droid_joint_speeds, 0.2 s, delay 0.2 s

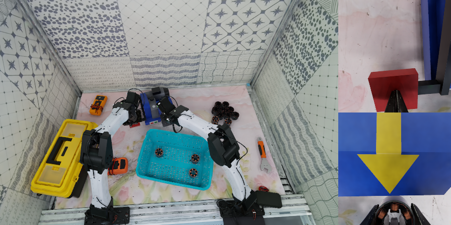R joints 38 129 108 -41 15 20, 461 -2 78, 50 7 -87, 22 -97 4, 43. L joints -16 120 96 -46 -9 -22, 468 199 71, 34 5 -94, 13 -99 -1, 2. Camera -108 22 995, 56 -2 -83, -6 -100 -1

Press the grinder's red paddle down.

[0.06, -0.01, 0.11, -0.36, 0.01, 0.05, 0.66, 0.00, 0.00, 0.00, 0.00, 0.00, 0.00, 0.98]
